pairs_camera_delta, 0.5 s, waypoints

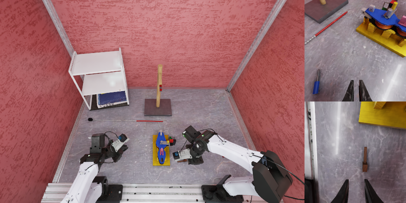R 204 326 821, -16 69 71, -14 -73 67, 26. L -151 259 835, 61 2 79, 61 62 -49, 9. Camera 901, 1 -63 -77

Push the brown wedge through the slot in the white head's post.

R: position x=-5 y=-11 z=+11 rotation rx=+3.6 ry=-0.5 rz=+1.2 grip=+1 | L: position x=-1 y=+1 z=+0 rotation rx=-0.2 ry=-0.3 rz=+0.0 grip=-1
